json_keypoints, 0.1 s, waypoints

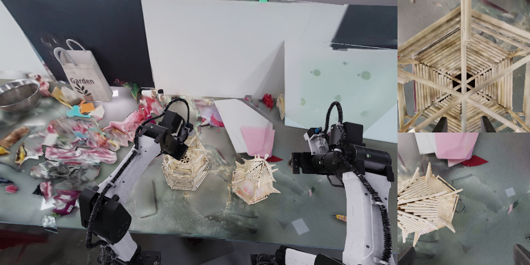R 278 -330 301, 47 -1 -88, 0 -100 1, 94. L 374 119 210, 34 -25 -90, -57 -82 1, 32. Camera -51 44 849, 64 0 -77, 3 -100 2
{"right": {"points": [221.5, -329.3, 406.8, 278.0, -273.3, 300.4, 278.0, -387.3, 301.4]}, "left": {"points": [332.5, 149.3, 318.7, 359.1, 97.8, 210.4, 388.7, 140.1, 210.0]}}

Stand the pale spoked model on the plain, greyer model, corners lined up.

{"right": {"points": [221.4, -329.3, 406.8, 278.0, -275.2, 300.5, 277.9, -385.3, 301.4]}, "left": {"points": [332.8, 147.9, 319.2, 359.1, 97.4, 210.4, 388.6, 140.5, 210.0]}}
